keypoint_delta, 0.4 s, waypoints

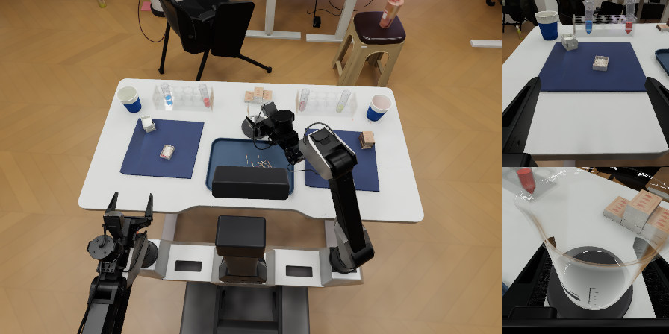R 27 830 655, -52 26 81, 84 -2 54, 72. L -342 785 314, 4 -3 100, 100 3 -4, 94. Camera 909, 0 88 47, 100 -1 0

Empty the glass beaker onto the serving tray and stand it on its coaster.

R498501500518499512481502488 L500500500500500500500500500
